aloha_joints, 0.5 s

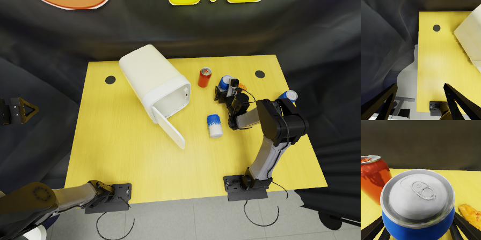R joints 2 122 40 69 -1 -1, 490 -286 47, 97 5 -23, 5 -100 0, 90. L joints 40 89 111 -89 18 36, 272 474 311, 48 2 -87, 2 -100 -2, 92. Camera 58 7 717, 35 -5 -94, -7 -100 3
[0.694, 1.547, 1.946, -1.545, 0.311, 0.621, 1.00, 0.035, 2.132, 0.706, 1.212, -0.020, -0.025, 0.97]

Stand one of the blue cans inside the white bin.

[0.694, 1.547, 1.946, -1.545, 0.311, 0.621, 1.00, 0.038, 2.090, 0.707, 1.163, -0.013, -0.022, 0.55]
